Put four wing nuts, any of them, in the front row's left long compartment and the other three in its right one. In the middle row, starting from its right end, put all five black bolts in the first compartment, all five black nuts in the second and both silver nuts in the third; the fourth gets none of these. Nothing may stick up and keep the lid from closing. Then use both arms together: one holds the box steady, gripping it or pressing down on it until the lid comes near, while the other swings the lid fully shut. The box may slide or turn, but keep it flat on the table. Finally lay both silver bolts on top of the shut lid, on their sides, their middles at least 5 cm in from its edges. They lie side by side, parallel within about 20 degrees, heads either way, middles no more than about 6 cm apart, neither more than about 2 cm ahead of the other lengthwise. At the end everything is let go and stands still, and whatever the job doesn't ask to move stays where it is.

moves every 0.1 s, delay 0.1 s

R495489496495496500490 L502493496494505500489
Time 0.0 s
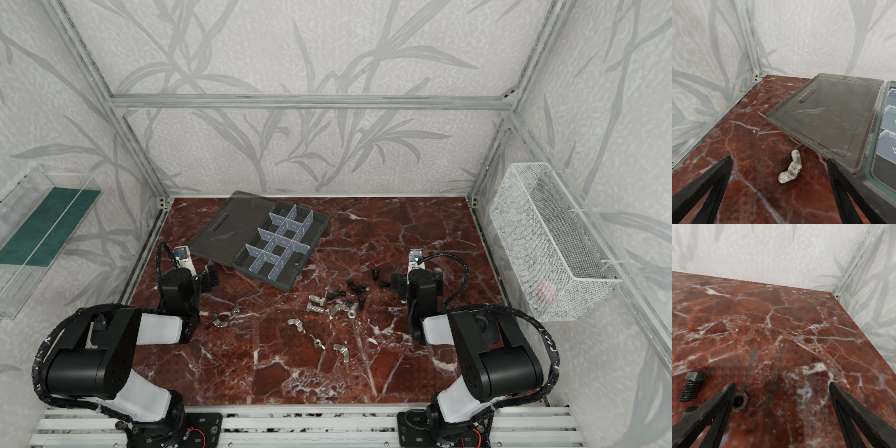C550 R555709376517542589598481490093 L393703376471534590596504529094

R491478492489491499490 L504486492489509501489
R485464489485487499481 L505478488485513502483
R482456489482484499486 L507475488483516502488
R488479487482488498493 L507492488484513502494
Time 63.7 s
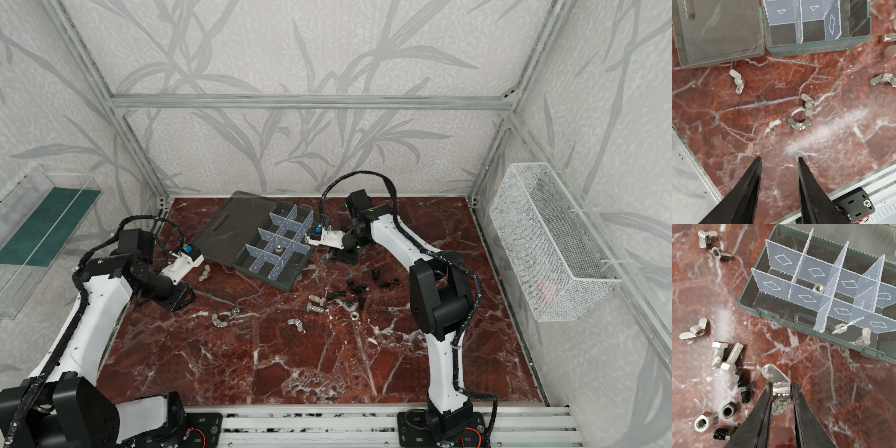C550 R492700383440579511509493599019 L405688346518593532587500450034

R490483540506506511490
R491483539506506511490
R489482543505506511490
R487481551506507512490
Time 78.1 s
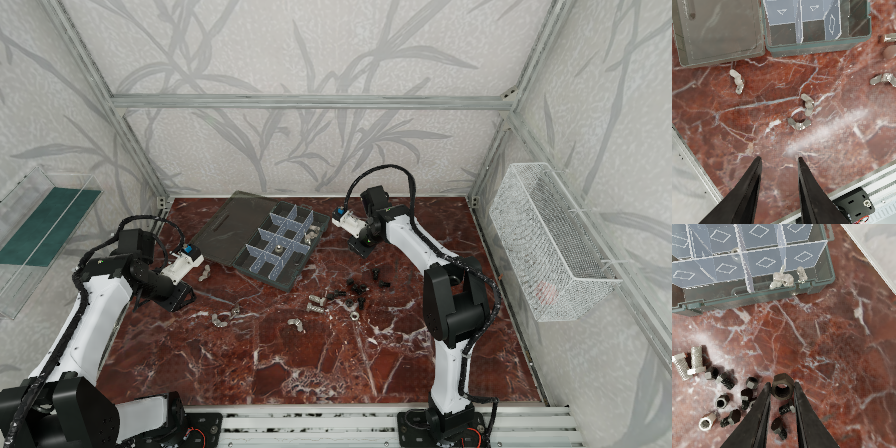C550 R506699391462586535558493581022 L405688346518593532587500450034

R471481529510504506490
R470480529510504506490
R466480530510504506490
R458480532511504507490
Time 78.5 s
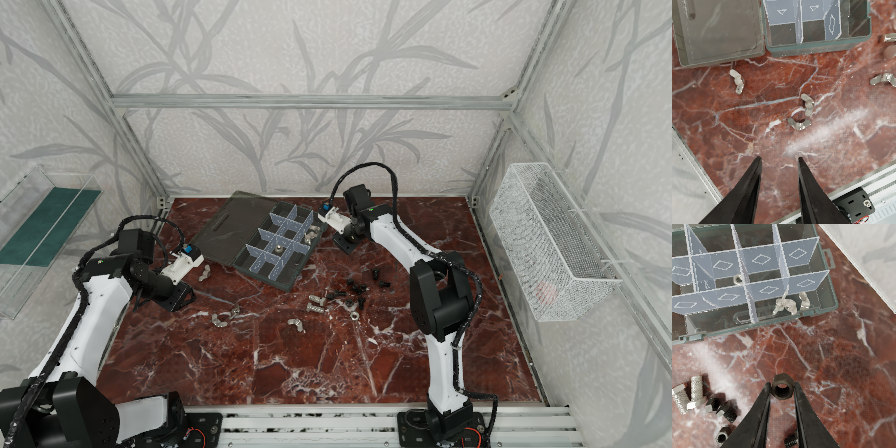C550 R497699396461583539561492579022 L405688346518593532587500450034

R454482531511503507490
R454482530511503507490
R456480532511504508490
R470479527510504507490
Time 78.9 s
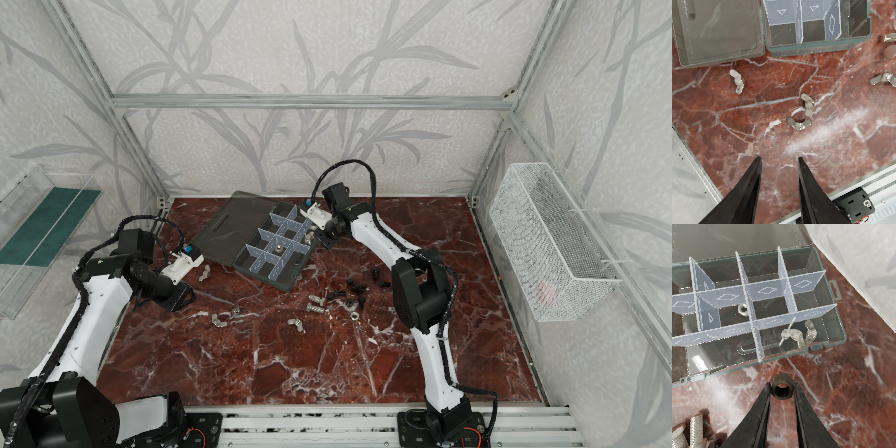C550 R482700401458580542561490578022 L405688346518593532587500450034

R470480527510503507490
R467481529511503507490
R459481532512502508490
R457489531512501508490
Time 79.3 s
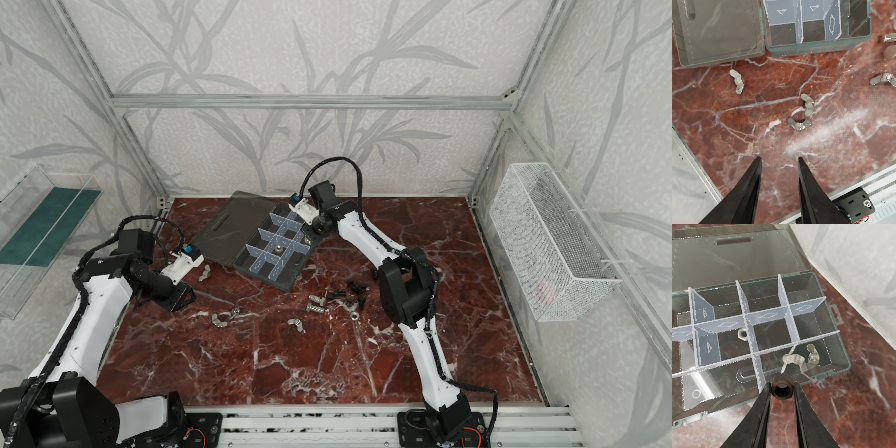C550 R473700407456577547563489577022 L405688346518593532587500450034

R458495530512501508490
R470492527511502508490
R479497525510502507490
R484499523509502506490
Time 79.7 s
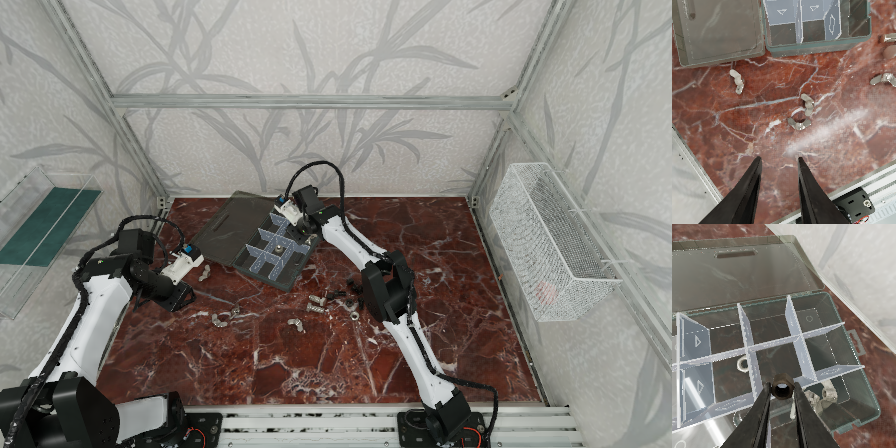C550 R463708411454575548563488577022 L405688346518593532587500450034

R485497523509502506490
R486497521509501506490
R490493515507501505514
R493491512506501504506
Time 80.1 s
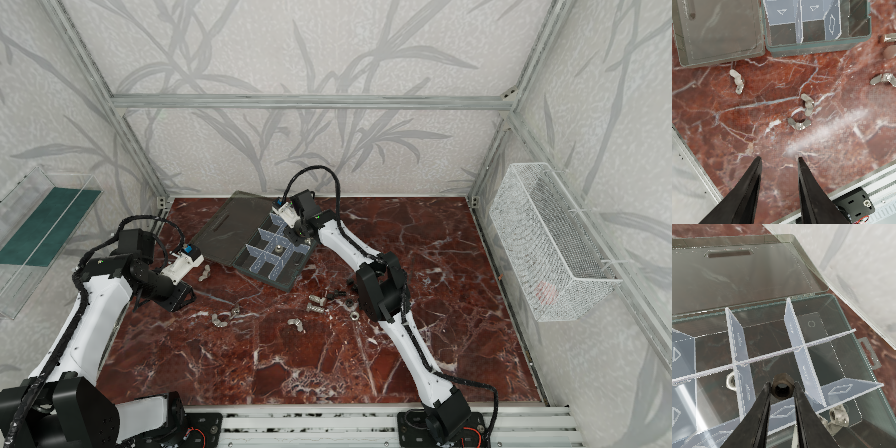C550 R460711415453572551563487576022 L405688346518593532587500450034

R496490510505501503505
R496490510504501503500
R496489509504501503500
R497489509504501503500
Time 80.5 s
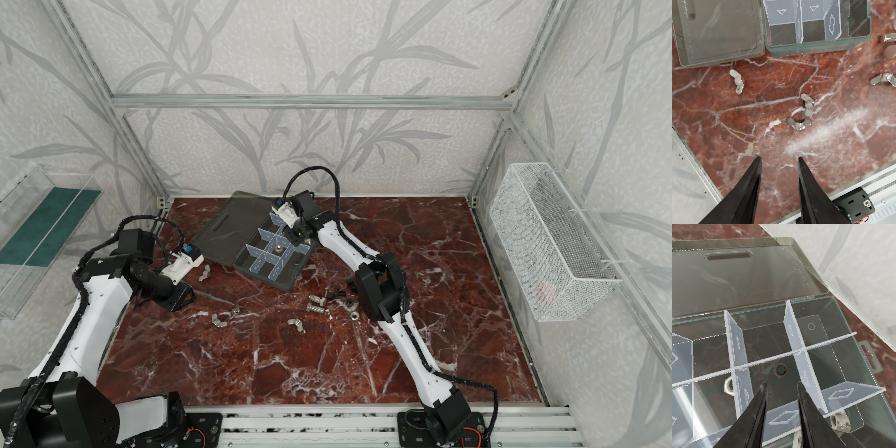C550 R460712416452571552563487576028 L405688346518593532587500450034

R497489508504501503500
R502483502500503500500
R507477496496504497500
R506456488497505498500
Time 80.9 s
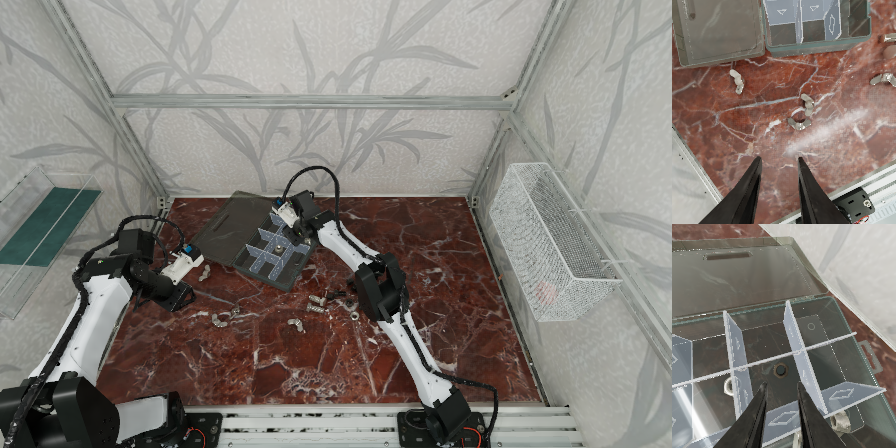C550 R461711415454573551564488576028 L405688346518593532587500450034

R503439482500506501500
R504445470499506501510
R505441463500505501510
R507440463502505502506
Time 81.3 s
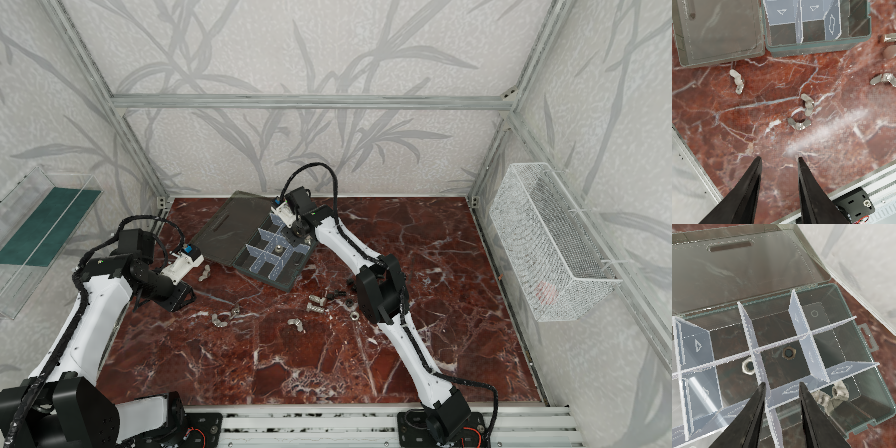C550 R462706405460580546566490574037 L405688346518593532587500450034

R508449465502506502500
R510462465500506502500
R510471464499506501500
R507473476501505502500
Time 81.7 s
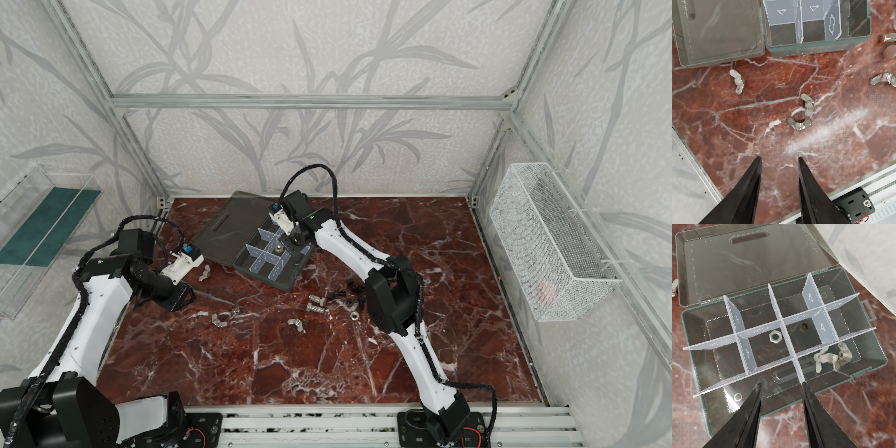C550 R465700391464583542569493572037 L405688346518593532587500450034

R507472475501505501500
R509472472500505501500
R512474464498505499500
R509473471499505500500
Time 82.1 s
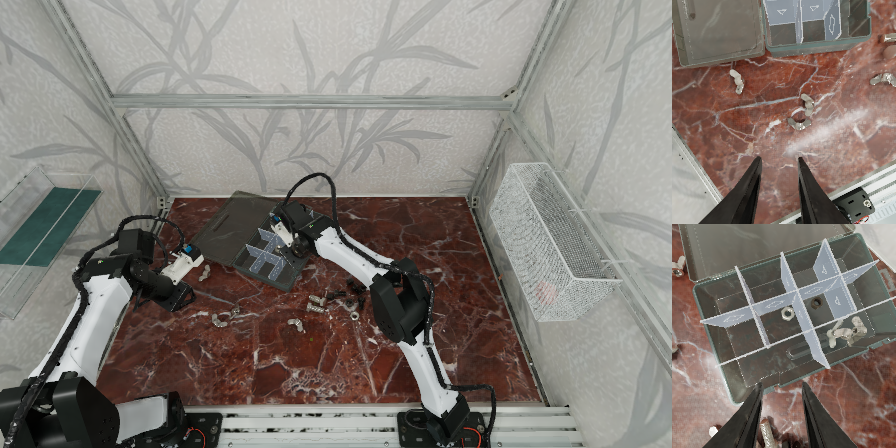C550 R468701380469587538571494571037 L405688346518593532587500450034

R508473471500505501500
R510476468499505500500
R513479461498506499500
R508476473500505501500
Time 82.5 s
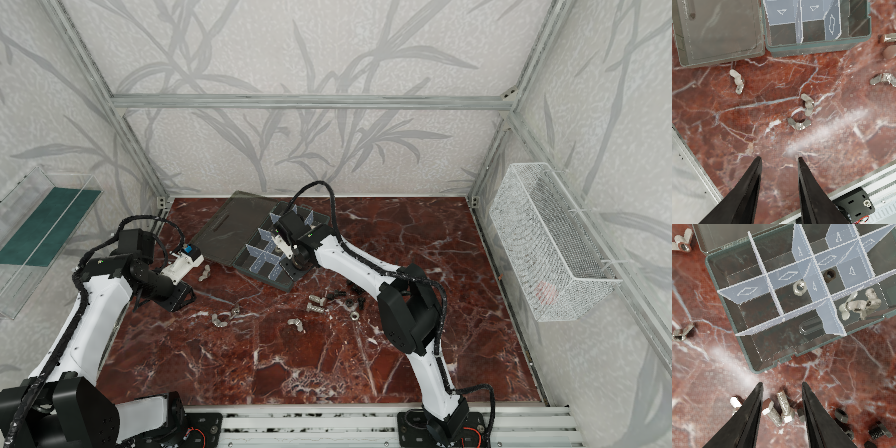C550 R470700368474591533572495569037 L405688346518593532587500450034

R508476472500505502500
R508477470500506502500
R510480464499506500500
R506481461499504501500
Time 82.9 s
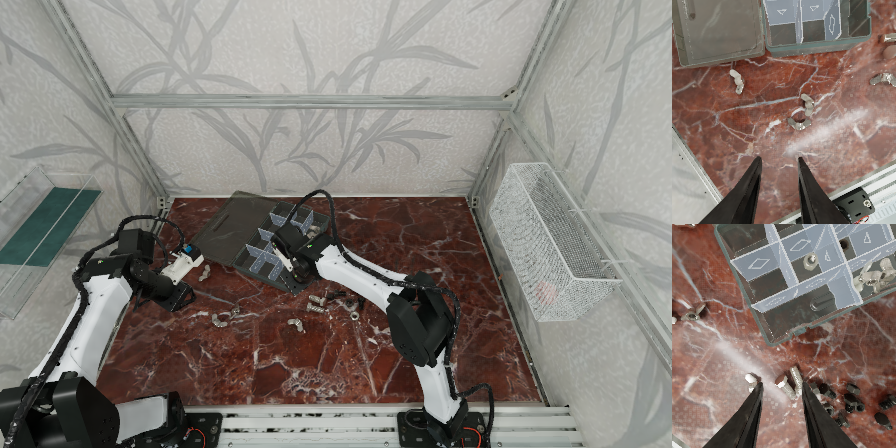C550 R472698357477593530574497567037 L405688346518593532587500450034

R504484461499504502500
R505488465500504502500
R503498470499503502500
R501507475499503501500
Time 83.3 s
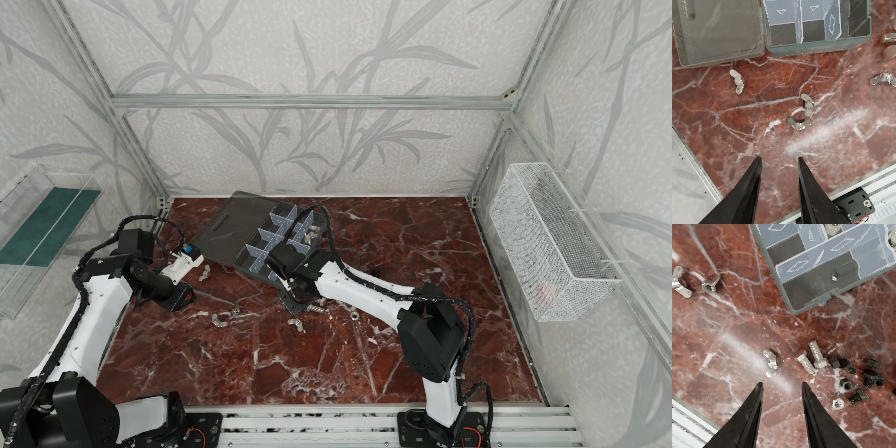C550 R473699343480595526575498566037 L405688346518593532587500450034

R499512481500503502500
R495512492501503503500
R493508502502503504500
R490504509502502504500
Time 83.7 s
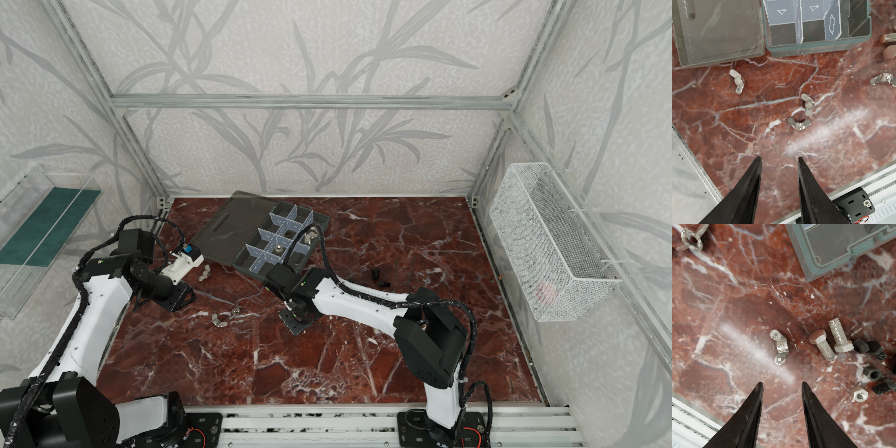C550 R475707336483596522576498565037 L405688346518593532587500450034

R491507509501502503500
R494509508
R495507507
R495505507501501503500
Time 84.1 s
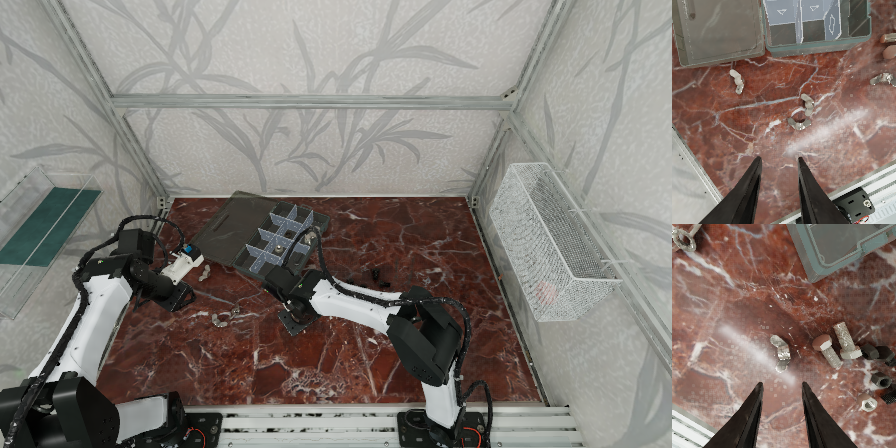C550 R474710337484596522576498565037 L405688346518593532587500450034

R495505507
R495507507
R496508506501501501500
R496505506
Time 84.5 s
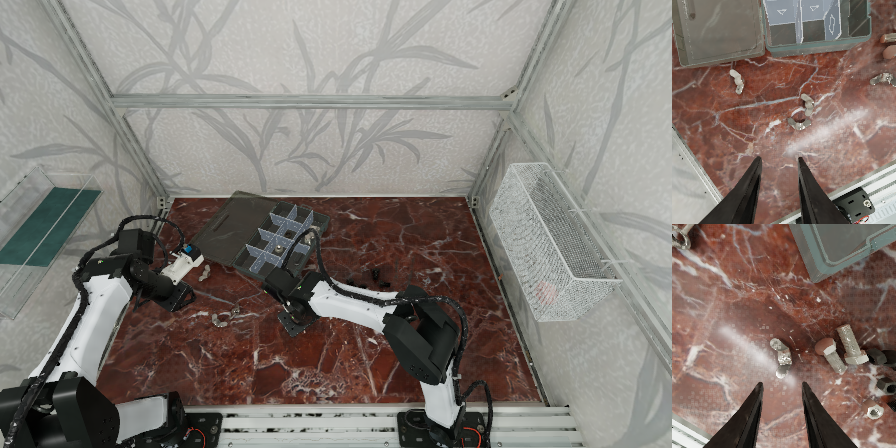C550 R473713337484596522576498565037 L405688346518593532587500450034

R496502506
R497499506
R497497506501501503500
R497497506501501503500
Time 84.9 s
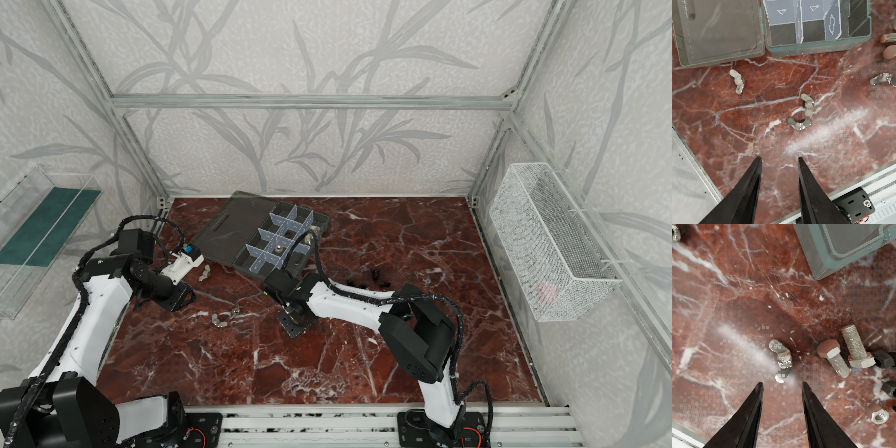C550 R473714338484596521576498565037 L405688346518593532587500450034

R497497505
R497497505
R497497505
R497497505
R497497505
R497497505
R497497505
R498497504
R499498504
R499498503
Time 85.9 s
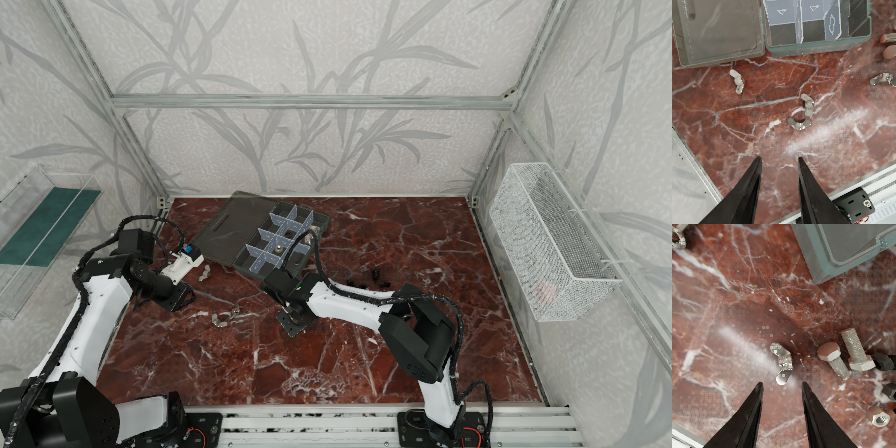C550 R472714338483596522576499565037 L405688346518593532587500450034

R500498503
R500498502
R500498502
R500498502
R500498502
R500498502
R500498502
R500498502
hold
